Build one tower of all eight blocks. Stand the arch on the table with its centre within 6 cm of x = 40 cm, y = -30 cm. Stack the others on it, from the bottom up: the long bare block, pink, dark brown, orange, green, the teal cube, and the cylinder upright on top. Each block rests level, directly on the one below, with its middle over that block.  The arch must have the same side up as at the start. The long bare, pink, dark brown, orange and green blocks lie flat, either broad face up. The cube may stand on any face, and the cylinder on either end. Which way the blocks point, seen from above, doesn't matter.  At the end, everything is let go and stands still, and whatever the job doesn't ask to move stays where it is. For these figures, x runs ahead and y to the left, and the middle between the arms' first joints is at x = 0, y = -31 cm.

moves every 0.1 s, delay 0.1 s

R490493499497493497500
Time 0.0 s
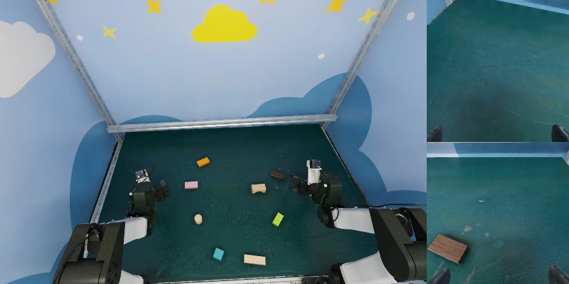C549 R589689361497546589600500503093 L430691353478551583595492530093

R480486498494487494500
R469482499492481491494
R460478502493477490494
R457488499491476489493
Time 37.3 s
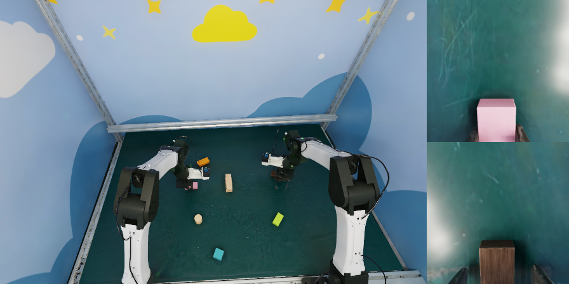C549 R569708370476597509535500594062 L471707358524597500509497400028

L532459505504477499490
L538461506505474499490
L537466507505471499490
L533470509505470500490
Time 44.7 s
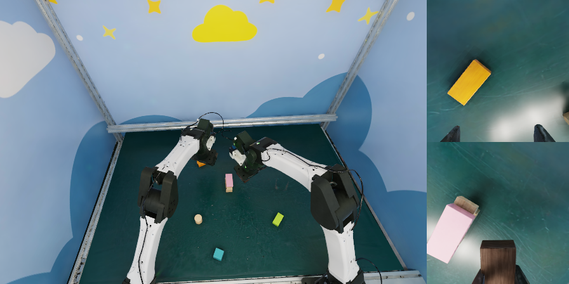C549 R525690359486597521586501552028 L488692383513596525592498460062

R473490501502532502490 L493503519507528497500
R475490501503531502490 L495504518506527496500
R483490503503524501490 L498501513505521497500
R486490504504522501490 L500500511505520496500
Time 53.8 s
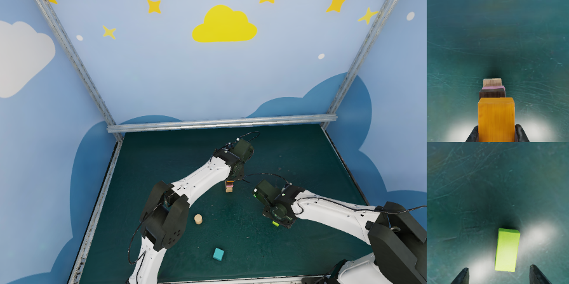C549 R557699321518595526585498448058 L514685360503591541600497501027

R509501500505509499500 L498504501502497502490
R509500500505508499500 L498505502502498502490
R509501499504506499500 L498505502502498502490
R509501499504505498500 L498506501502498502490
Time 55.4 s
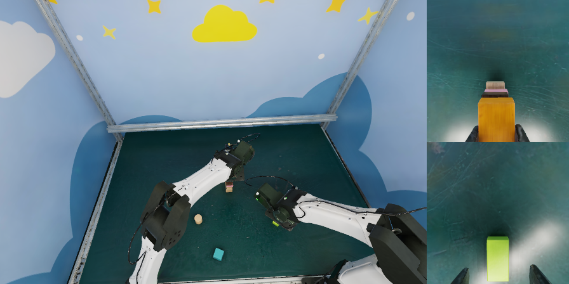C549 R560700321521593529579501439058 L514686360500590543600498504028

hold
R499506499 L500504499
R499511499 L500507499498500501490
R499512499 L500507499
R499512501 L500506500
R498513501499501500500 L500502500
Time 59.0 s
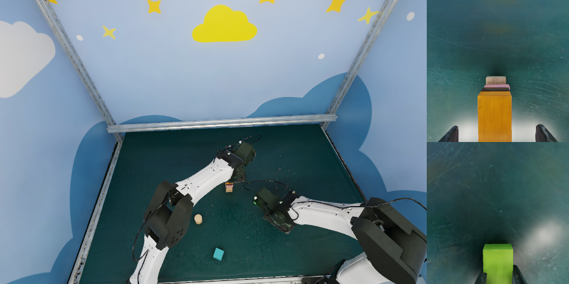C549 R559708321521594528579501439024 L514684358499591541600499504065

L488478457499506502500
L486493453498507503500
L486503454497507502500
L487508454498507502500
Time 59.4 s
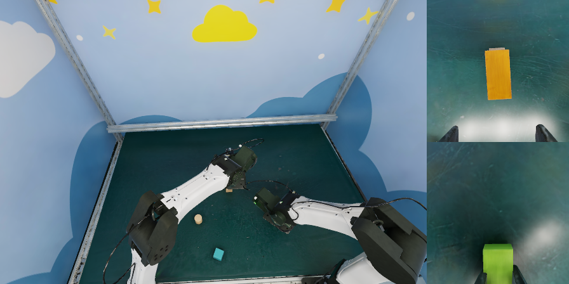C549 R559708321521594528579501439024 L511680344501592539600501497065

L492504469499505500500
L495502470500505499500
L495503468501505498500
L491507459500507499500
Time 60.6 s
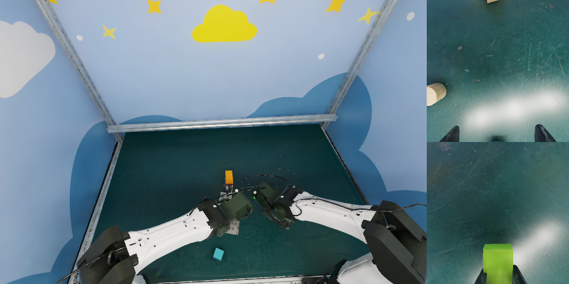C549 R557700323520594529580501440024 L506685311507593536598500480062

R480486517500487498490 L491509468499504500500
R478489517499485497490 L491509473499503500500
R475490518498483497490 L492511475499504501500
R468487523499481498490 L490514470499505501500
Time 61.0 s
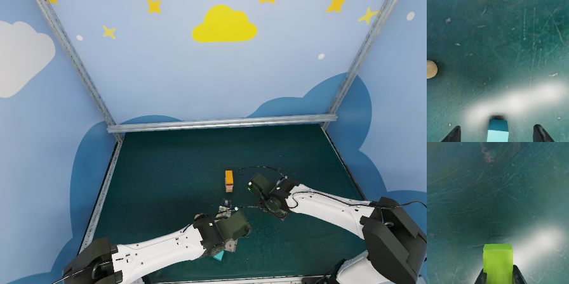C549 R551694329517593532586502449024 L504688301510593535596499473061

R465485525500480499490 L491515473499505501500
R464486524500479499490 L492515479499504501500
R466487523499479498490 L493514484499504501500
R465488524499479498490 L494512489499503501500
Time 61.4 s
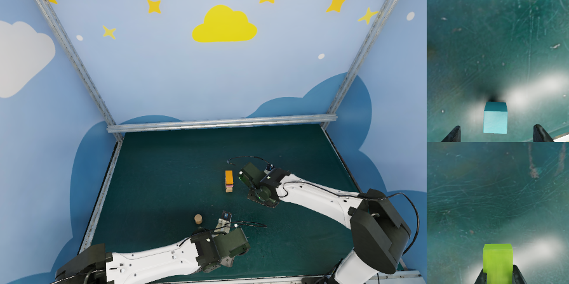C549 R541689338511593536593503464024 L503692292512594533594500467061

R464487524499479498490 L495510492
R464487523499479498490 L496508494
R463487524500480499490 L496506495
R463488523499481499490 L496505496
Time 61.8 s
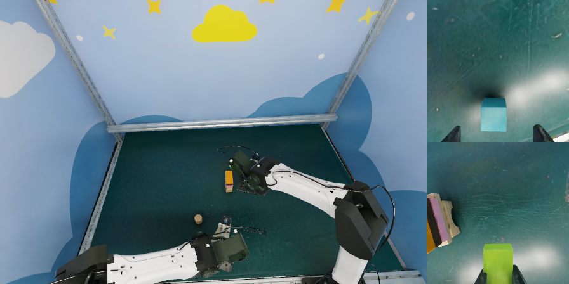C549 R530684346505593537598503481024 L502694290513594532594499465061

R464489522499482499490 L496504498
R467491520499485499490 L495504498
R471494515499488498490 L495504498
R475496512499490498490 L494504497
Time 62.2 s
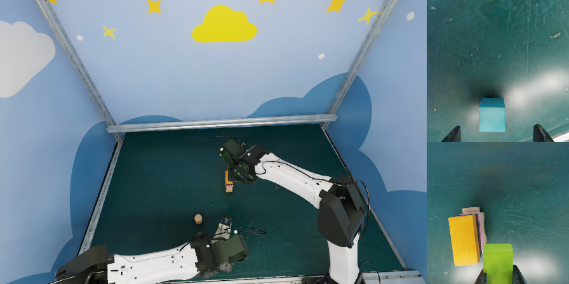C549 R520680354499592538600503494024 L503694290513594533594499465061

R479499508499492499490 L495503498
R483503505499494499490 L496502498
R485506504499496499490 L498501499
R485507504499497500490 L498501499
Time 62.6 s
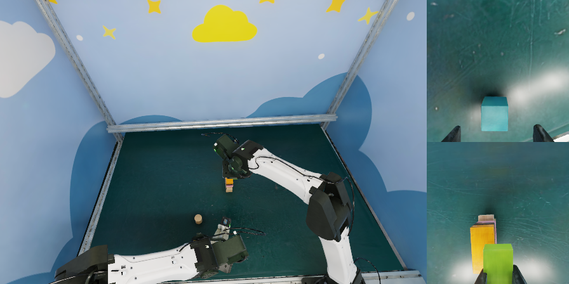C549 R515680357499593538600502500024 L502695289513594532594499465061

R485507504499497500490
R486506504
R488507503
R489509501
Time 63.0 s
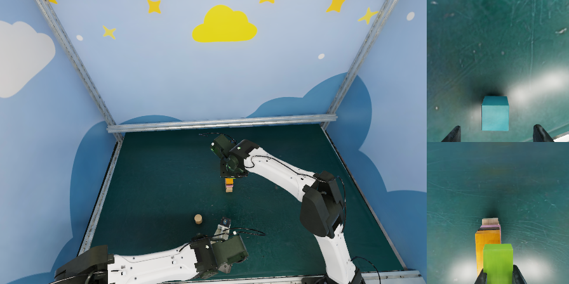C549 R514682359499593537600501500024 L502695289512594532594500465061

R490507500
R490507500
R490507500
R491507500
R491507500
R490507500
R492506500
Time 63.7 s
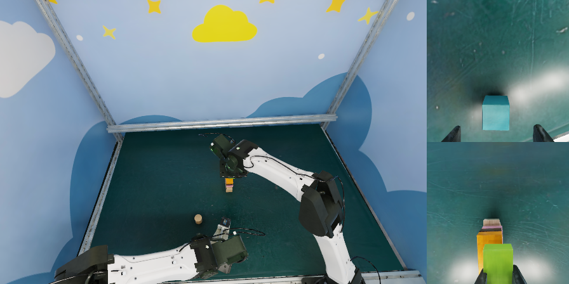C549 R513682359499593537600501501024 L501695289512594532594500465061

R495505500
R498502501
hold
hold
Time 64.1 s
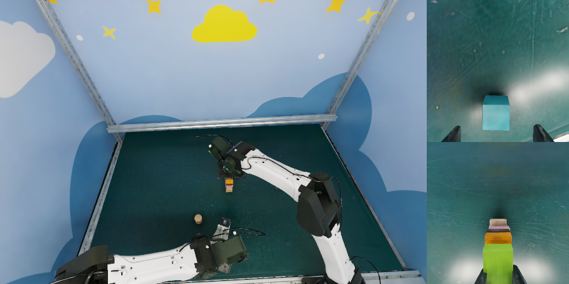C549 R511683359498593537600502503024 L501695289512594532594500465061

hold
hold
L500508500502501499500
L500514500503501499500
L501515501503501498500
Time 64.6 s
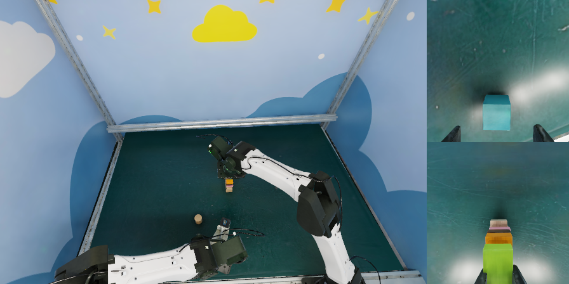C549 R511683359497593537600502503024 L500698288511594531593501464061

R501502499 L506512504504500497500
R501504499 L508510506505500496500
R501505500 L507510506505500497500
R500503501500500499490 L505511507505499498500
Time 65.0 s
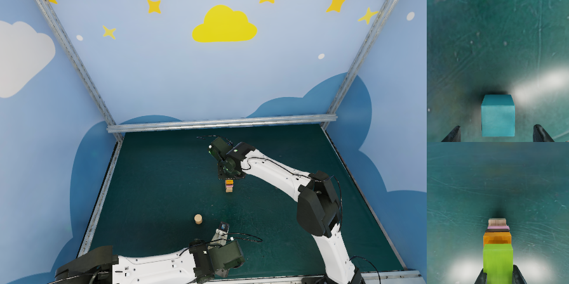C549 R511685358498593536600501503024 L500701287513594532593499463061

L506507507504499499500
R499502502 L505508507504499499500
R499502502 L505508506503499499500
R499501502500500500490 L504508506503499499500
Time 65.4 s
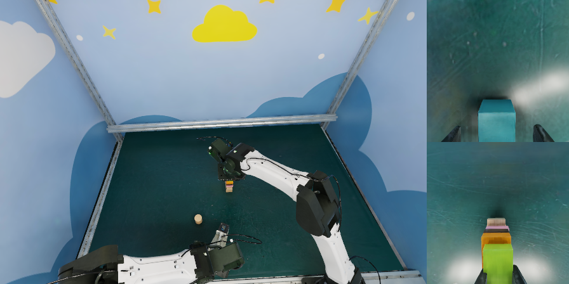C549 R512686358499593536600500503024 L500703288515593534593499463061

L503507505503499500500
L504505505503499500500
L503504505503499500500
L502503505
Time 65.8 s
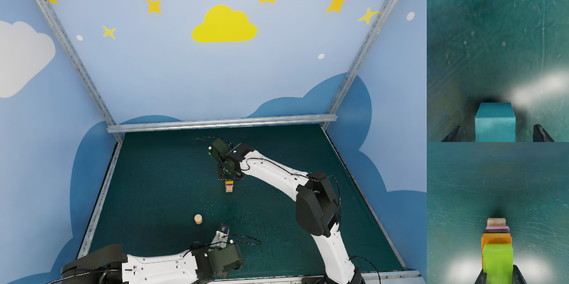C549 R511686358499593536600500503024 L501705288515593534593499463061

L502503506
L502503505
L502503505
L501502505
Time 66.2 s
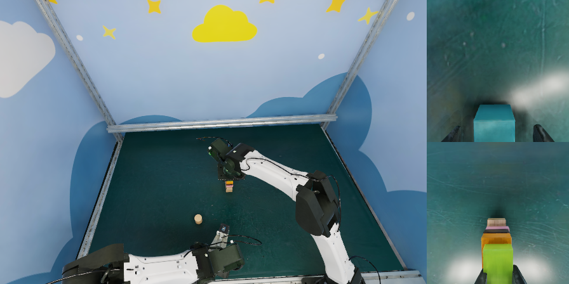C549 R511686358499594535600500503024 L501705288514593535593499464061

L501500503
L501500502
hold
hold
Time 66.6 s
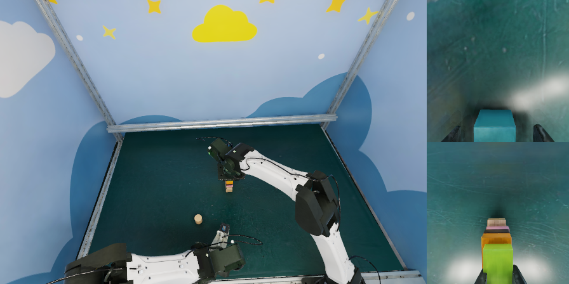C549 R511686358499594535600500503024 L501705289514592537593500464061

hold
hold
R500500500500500500539 L500500500500500500460
R500500500500500500539 L500500500500500500460
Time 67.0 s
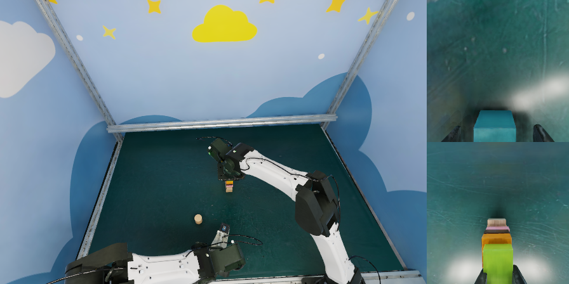C549 R511686358499594535600500503029 L501705289514592537593500464042

R500500500500500500532 L500500500500500500460
R500498500 L500500500500500500471
R500496500 L500500500500501500472
R500496500 L500500500500500500472
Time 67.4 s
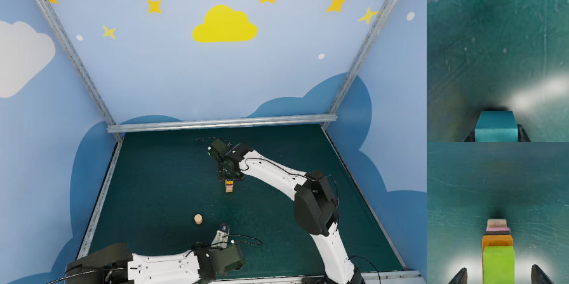C549 R511687358499594535600500503061 L501705289514592537593500464029

R500496500
R501478496500500500505 L500485502
R502460492500500500505 L500471504
R516459487500501500506 L503465515500498500490
R532468480 L508463526501496498490
R543477475498501498500 L505471531500495500490
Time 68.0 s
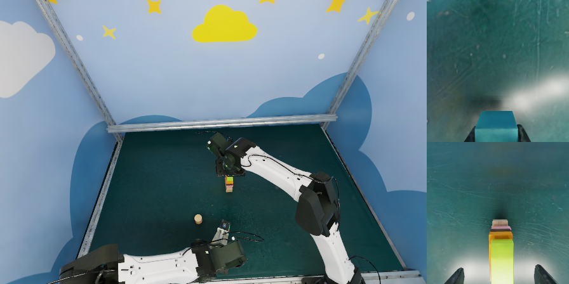C549 R511679358498593537600501503068 L502699291514592537594499466029

R547483476499500499505 L503478532499495502490
R548489480500500500505 L505482533498496502490
R543495483 L506485531498496502490
R538497485 L508484532498496501490
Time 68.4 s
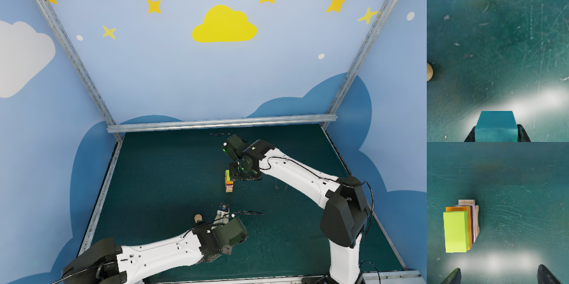C549 R528676350501594533600498502073 L503692305510591540597500476029

R536498486 L509483534498496500490
R531498487 L509484531498497500490
R530497488502499502508 L508483533499497500490
R529497489503499502508 L509483533498496500490
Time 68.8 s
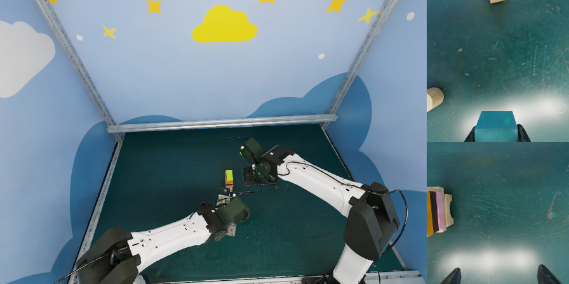C549 R539677347501594534600499502076 L505688316507591541599500483029

R527499488502499501505 L508484531498496499490
R527499488502499501505 L508484533498496499490
R526499489 L507484534498496500490
R523500489 L508484531498496500490
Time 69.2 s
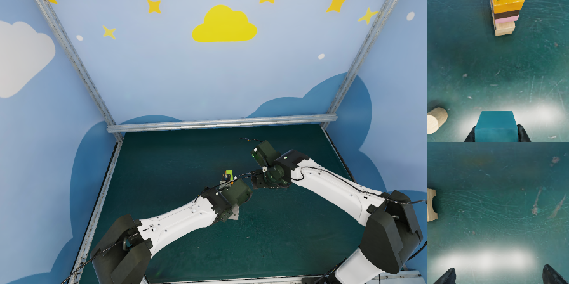C549 R547677344500594534600499502084 L508684328505591541600499490029

R522501490 L508483533499495499490
R520502490 L507483533498495499490
R519503490 L505485531498495500490
R517504491501499501508 L505485534498495500490
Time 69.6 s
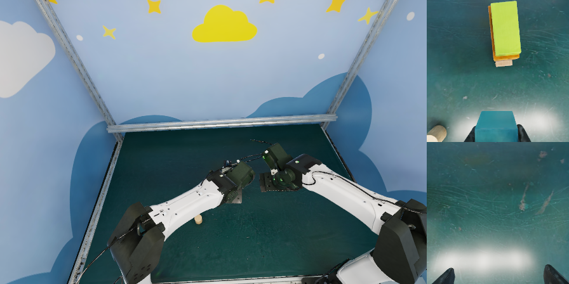C549 R554678341500594534600499502084 L511680340503591542600498497029

R515503492501499501508 L505485532498495500490
R513504493501499501505 L505486531498495500490
R511504493 L503488527498496500490
R509504494 L501491522498498500490
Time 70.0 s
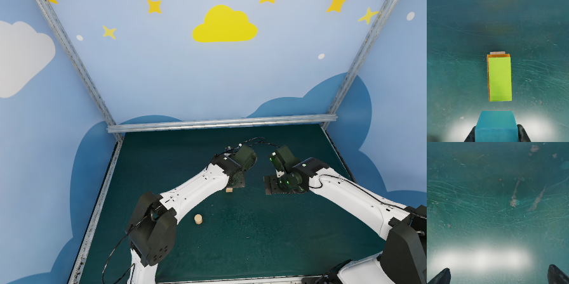C549 R557680340500594534600499502092 L513677350501590543600498502029

R507504494 L500492519
R506503495 L500493515498499500490
R505502496 L501497512
R505501496 L501500509
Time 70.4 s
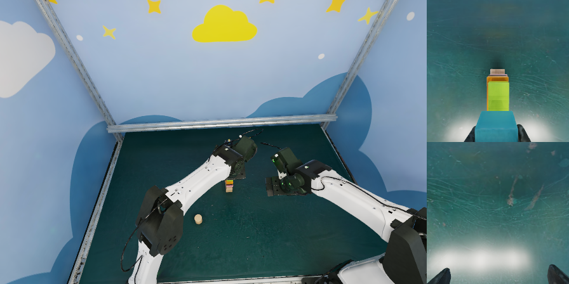C549 R559681340500594535600499503092 L513675357499591542600498505029

R505501496 L500503507
R505501495 L501503508
R504501495 L502500508
R504501495 L502500507
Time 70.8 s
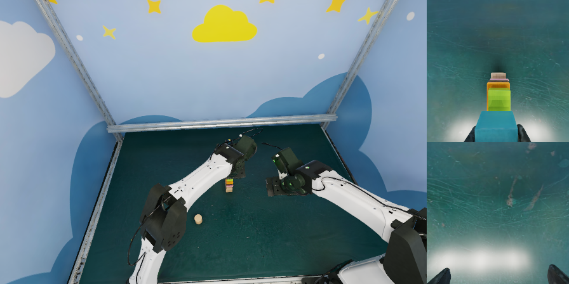C549 R559681340499594535600499503092 L513678358498591541600500506029

R504500495 L502501505
R504500495 L502500503
R503499497 L502499503
R501500498 L502500503
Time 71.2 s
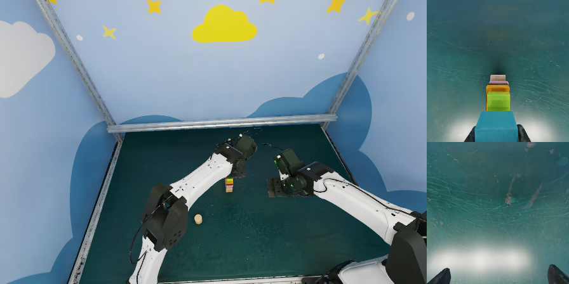C549 R560681339499594535600500503092 L513678359498591541600500506029

L501500502
L501500502
L501500502
L501500502
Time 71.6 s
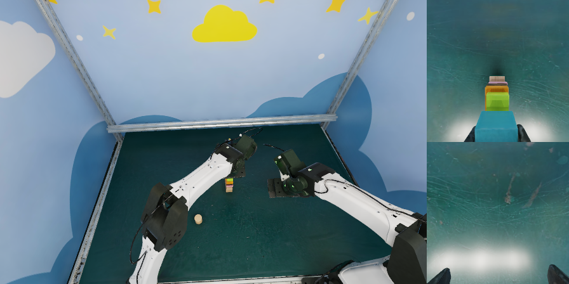C549 R560681338499594535600500503092 L513678359499591541600499505029

hold
hold
hold
hold
